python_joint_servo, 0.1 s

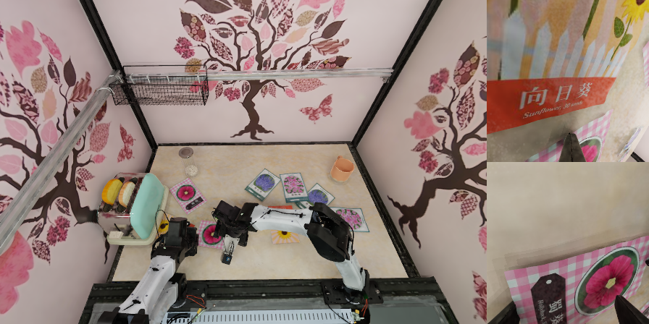R joints 65 122 92 -39 -5 -103, 193 139 34, 5 34 -94, 18 92 34, 84. L joints -5 48 11 -17 7 -91, 212 270 14, 57 -16 -81, 81 -5 58, 0. Camera -129 73 881, 65 -1 -76, -2 -100 -1
right.servo_j([1.128, 2.137, 1.598, -0.688, -0.095, -1.804])
right.gripper.move(0.084)
left.servo_j([-0.085, 0.830, 0.193, -0.295, 0.125, -1.585])
left.gripper.move(0.000)

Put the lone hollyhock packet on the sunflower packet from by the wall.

right.servo_j([1.137, 2.061, 1.519, -0.531, -0.114, -1.784])
right.gripper.move(0.071)
left.servo_j([-0.086, 0.839, 0.188, -0.333, 0.124, -1.583])
